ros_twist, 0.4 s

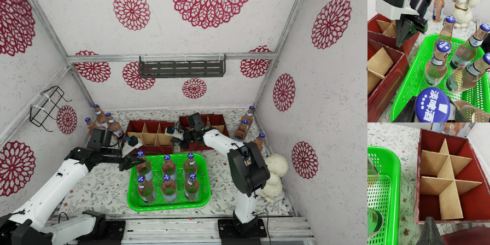R 374 -1 163, 20 79 -58, 97 -9 21, 0. L 235 124 232, 23 -80 -56, -95 -32 6, 36. Camera -128 -63 865, 67 0 -74, -1 -100 -1

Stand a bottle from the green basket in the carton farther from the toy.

right_twist: {linear: {x: 0.000, y: 0.000, z: 0.000}, angular: {x: 0.00, y: 0.00, z: 0.00}}
right_gripper: {position: 0.000}
left_twist: {linear: {x: 0.031, y: -0.004, z: 0.107}, angular: {x: 0.00, y: -0.02, z: 0.05}}
left_gripper: {position: 0.000}
